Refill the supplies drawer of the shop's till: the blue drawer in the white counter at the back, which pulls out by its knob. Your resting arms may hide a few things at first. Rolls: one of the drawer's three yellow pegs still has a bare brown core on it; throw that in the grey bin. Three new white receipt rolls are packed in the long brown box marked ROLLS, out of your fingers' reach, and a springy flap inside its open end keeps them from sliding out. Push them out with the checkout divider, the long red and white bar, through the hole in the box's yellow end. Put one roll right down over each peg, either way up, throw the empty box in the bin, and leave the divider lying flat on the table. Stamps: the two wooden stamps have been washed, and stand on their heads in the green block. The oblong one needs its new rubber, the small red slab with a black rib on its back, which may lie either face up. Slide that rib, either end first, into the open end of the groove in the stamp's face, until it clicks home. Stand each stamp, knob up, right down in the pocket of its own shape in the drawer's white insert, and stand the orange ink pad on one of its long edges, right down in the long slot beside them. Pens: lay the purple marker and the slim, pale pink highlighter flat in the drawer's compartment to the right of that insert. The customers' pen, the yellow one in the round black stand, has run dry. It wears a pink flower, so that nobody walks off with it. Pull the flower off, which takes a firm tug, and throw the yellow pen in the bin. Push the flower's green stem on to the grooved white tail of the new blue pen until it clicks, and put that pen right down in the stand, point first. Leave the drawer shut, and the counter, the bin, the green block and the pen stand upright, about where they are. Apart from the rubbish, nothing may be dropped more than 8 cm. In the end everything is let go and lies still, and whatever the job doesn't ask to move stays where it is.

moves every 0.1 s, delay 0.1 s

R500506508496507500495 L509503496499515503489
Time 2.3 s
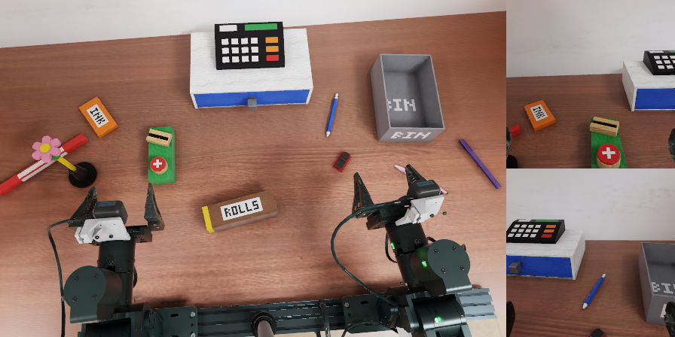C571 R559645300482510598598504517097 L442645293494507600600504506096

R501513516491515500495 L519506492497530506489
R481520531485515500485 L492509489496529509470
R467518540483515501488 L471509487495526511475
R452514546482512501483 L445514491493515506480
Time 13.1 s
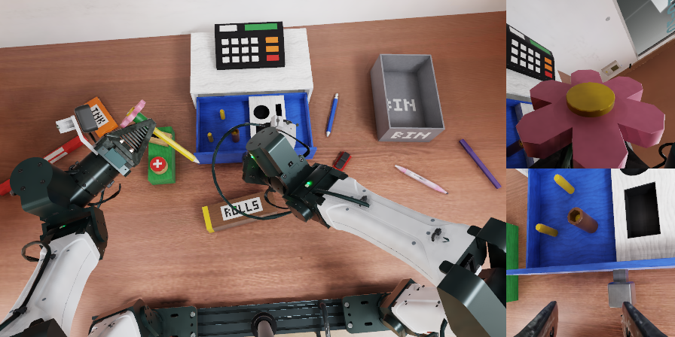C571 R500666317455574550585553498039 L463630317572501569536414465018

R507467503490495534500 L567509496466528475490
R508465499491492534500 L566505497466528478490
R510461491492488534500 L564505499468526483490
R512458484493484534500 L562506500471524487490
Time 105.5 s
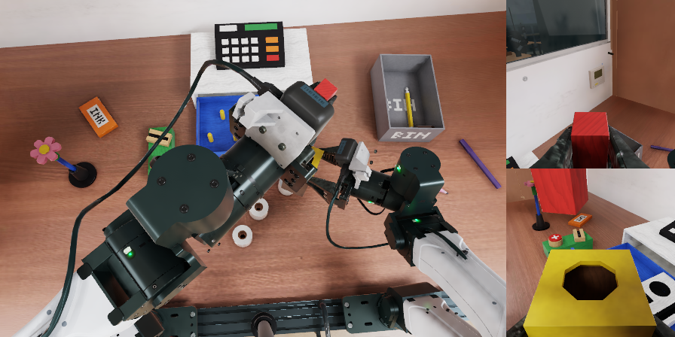C571 R525647304413523544546502589052 L520579298569500573572509431018

R576482521493537488490 L441567497494482537490
R578476531494538486490 L440572499493483539490
R579475540492538485490 L441574498492485541490
R580478544490538484490 L441574496491488541490
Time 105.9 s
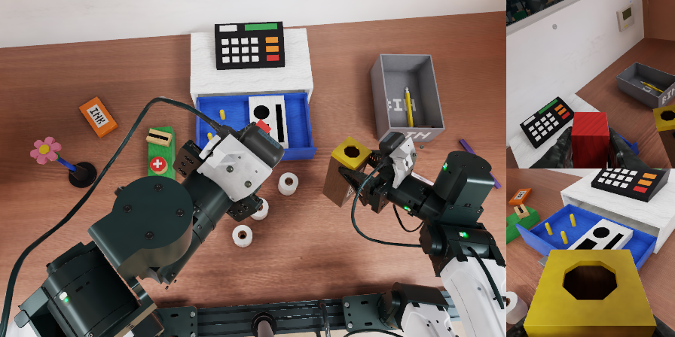C571 R550647309442545567579514560052 L499599294550531581574533442018

R580479551489537484490 L442574494489492542490
R580482555487537484490 L442574492487495542490
R576483557487536486490 L446574489485502538490
R574479559489535486490 L449575487482507535490
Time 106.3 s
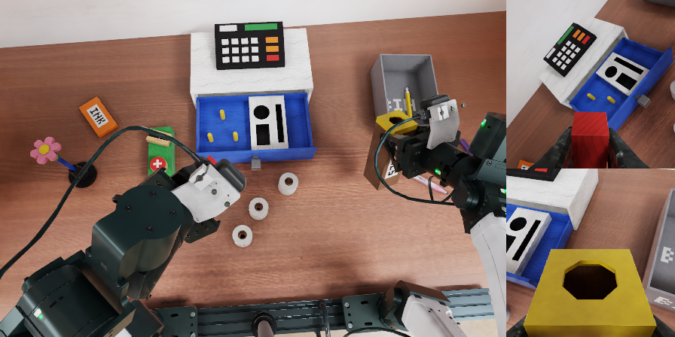C571 R572645325472565571596510528052 L479620290525557578561553441018

R562479563491530488490 L452574485480513529490
R551479567493526490490 L456574483477518524490
R535482571497519492490 L453574482475519519490
R521483574499513494490 L452574482474520515490
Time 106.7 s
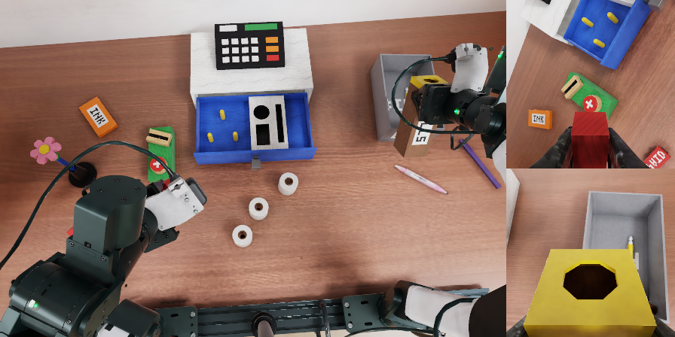C571 R588643346495575565600504503052 L458640287509577564546554429018

R511493564501508496490 L449574481472518512490
R506501555502505497490 L447574479470517510490
R505513536503504497490 L446576476468515508490
R505521525504503497490 L446575472467513506490
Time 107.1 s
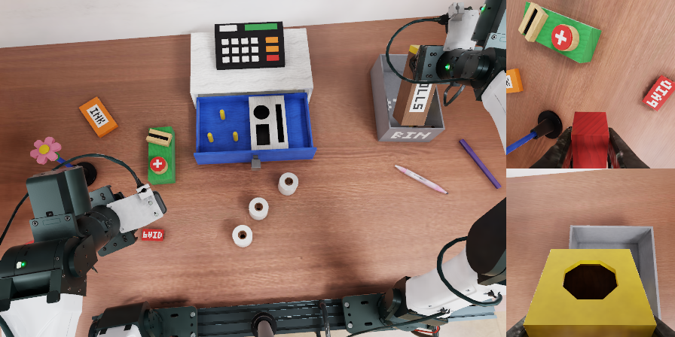C571 R589648363498577564600503500052 L436660283500592538538536415018

R505524513503503497490 L448571472468511503490
R504533504500503498490 L448570471468509502490
R503527501498503498490 L460566472473506501490
R502517500498503498490 L472561475478503499490
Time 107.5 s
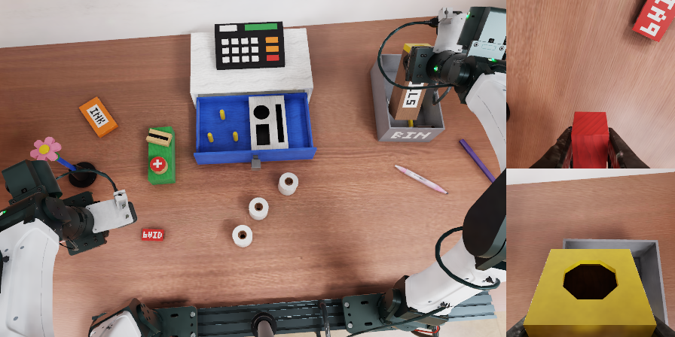C571 R590656366499575566600503499052 L417679278498599511534511407018

R502504502500502498490 L489550479485502498490
R503499503501502498490 L501545479489501496490
R503499502501502498490 L507534479491501496490
R503499502501502498490 L508527479492500496490
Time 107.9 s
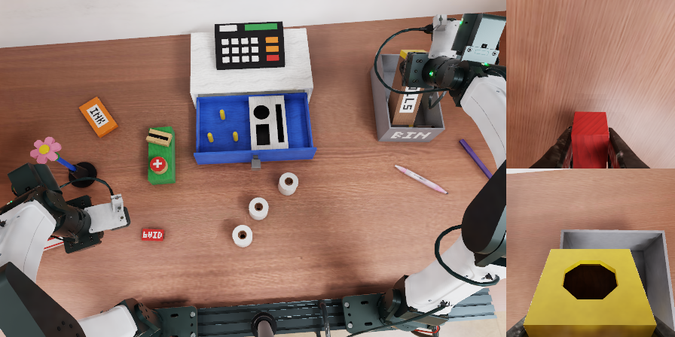C571 R590657366499576565600502499052 L412690278496600506533507406018

R503499502501502498490 L509520480492500496490
R503499502 L509517480492500496490
R502500501 L509515480493500496490
L509515481493500496490
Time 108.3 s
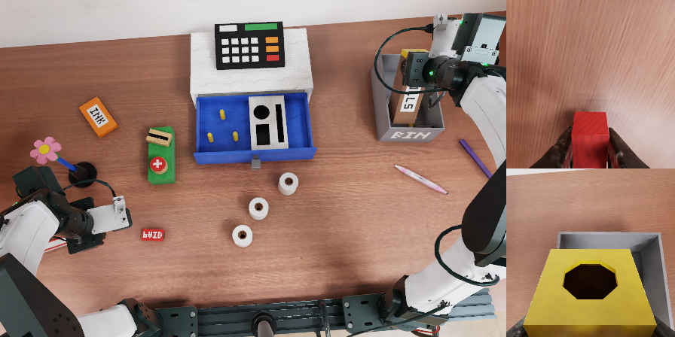C571 R591657367501575566600501498052 L412692278496600505533506406018

L509514481493500496490
L508514481493500496490
L507511484494500497490
L504506490496501498490
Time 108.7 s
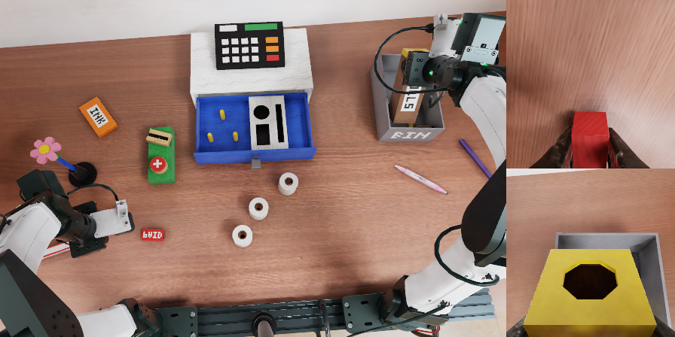C571 R591657367501575566600501497052 L414694275498600501533502406018

L503503495
L503503497
L503502499
L503502499
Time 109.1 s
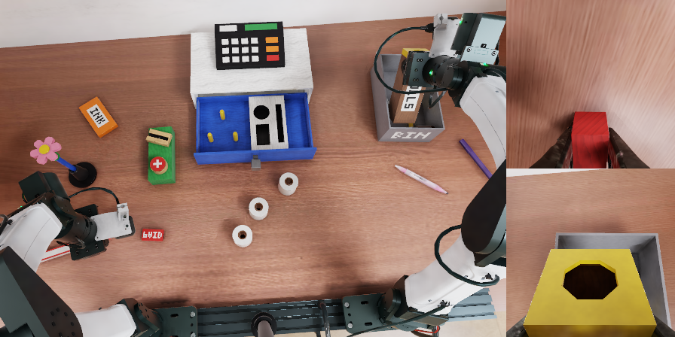C571 R591657367501575566600501497052 L413695274497600499532500405018

L503501500
L503501500
L503501500
L503501500
L503501500
L503501500
L502501500
L502501500
L503500499500499498514
R500499500 L504500498
R500499500500500500514 L504500498499499498512
R500499500500500500514 L499497501
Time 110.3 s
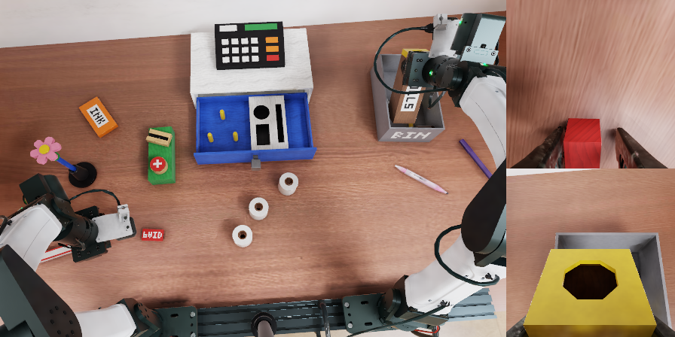C571 R591657367501575566600501497052 L415696273500600499533499406030

R500491497499495497511 L499490501
R501484494499489494500 L499483502500501502500
R506492474495476486483 L506471507502495501500
R510496459494463481483 L510459516505489502500
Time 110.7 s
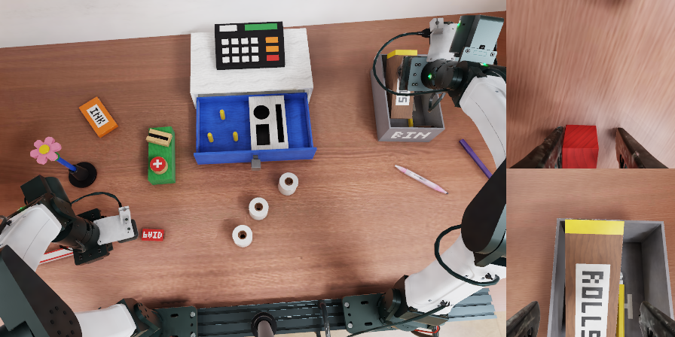C571 R590660363499580560600497505056 L419694269507600494535492407030

R516503442493456480479 L529460529509482502509
R517509434493453481487 L548467539512477501509
R514515432495451483494 L564474538511476498512
R513517432497449486500 L571478533510474495508
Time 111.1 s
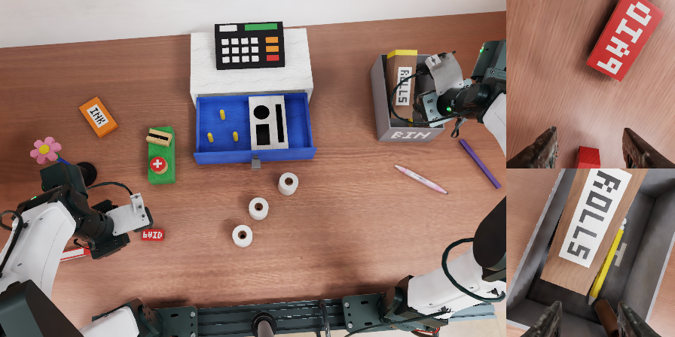C571 R596668341492589544589486544035 L435686277510599501547496412042

R514519431498451490500 L573482528508475494511
R515519431499453494500 L574483526508475494507
R512514443500464498500 L574482528509476494511
R509509456501474500500 L574481529510476494508
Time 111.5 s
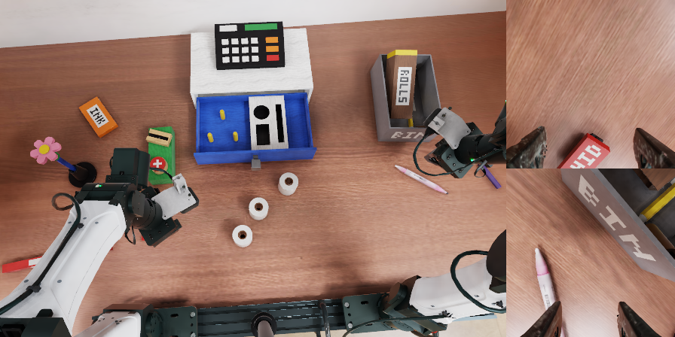C571 R602679315480594528564491576035 L461684283517598507560495420056

R503501478503485501500 L574479533511477494511
R499497490503494502500 L575477538512478494507
R497494498503497503500 L575476541514478495508
R497493498503499503500 L575475541515478495505
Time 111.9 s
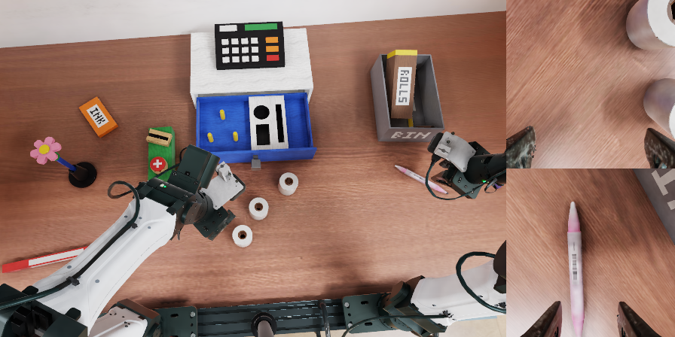C571 R604681310478594526556491582035 L488682289524596516570494429068

R497493499503499503500 L577474540515479494500
R497493499502500503500 L578473540515480494500
R497493499502500503500 L567474535514486495500
R499494500503500501500 L555475530514492496500
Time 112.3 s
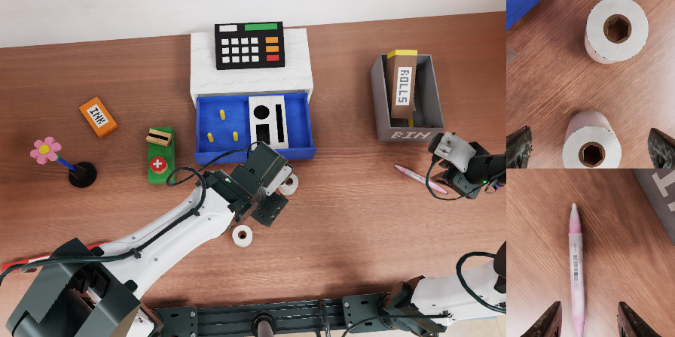C571 R603681310477594526556491582035 L510680295527593524578493438070

R500494501 L532477524513495498500
R499495500 L518478520512496499500
R499497500 L510479518511496500500
L510479518511497500500
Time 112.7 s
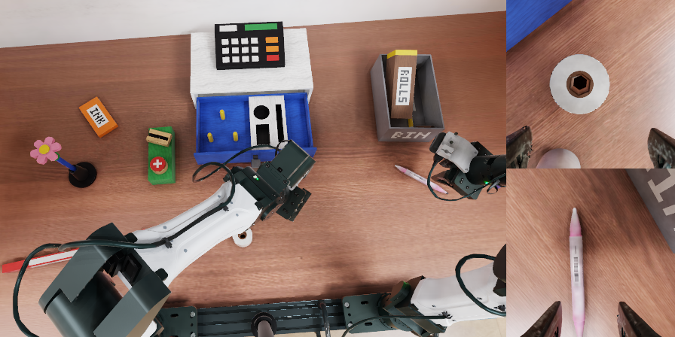C571 R603679310476593528556490582035 L519679298528592527580493441070

L510479517511498499500
L510479516511499499500
L507482513509499500500
L502487509506499501500
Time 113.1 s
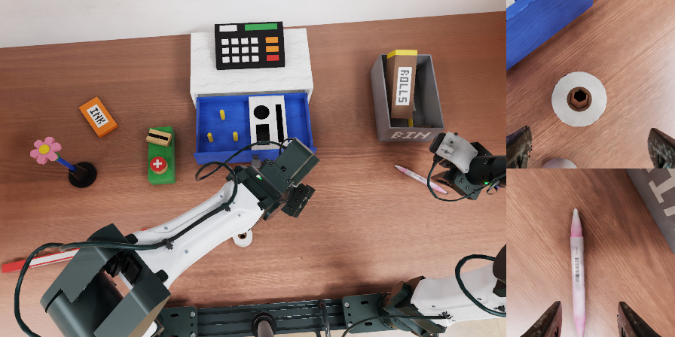C571 R603679310476593528556490582035 L521676301529590533581496441070

L500492506504499501500
L499495503
L499497500
L500497500
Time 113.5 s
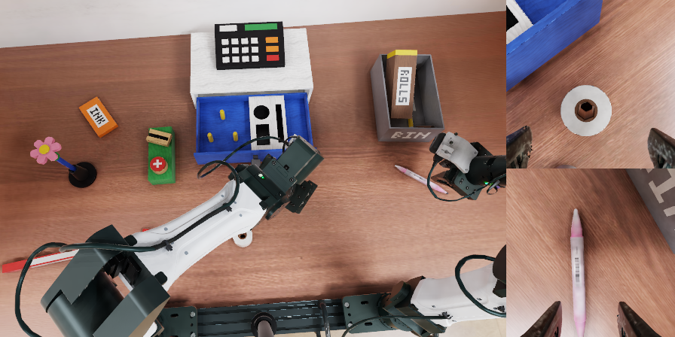C571 R603679310476593528556490582035 L521675303527589536582499442070

L500497499
L500497499
L500497499
L501497500
L501497500
L501497500
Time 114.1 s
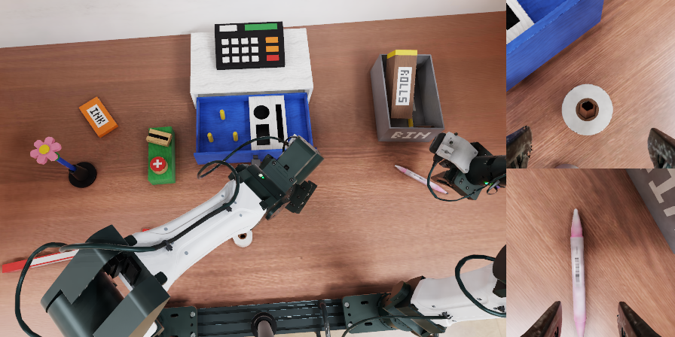C571 R603679310476593528556490582035 L521675303527589536582499442070

L501498499
hold
hold
hold
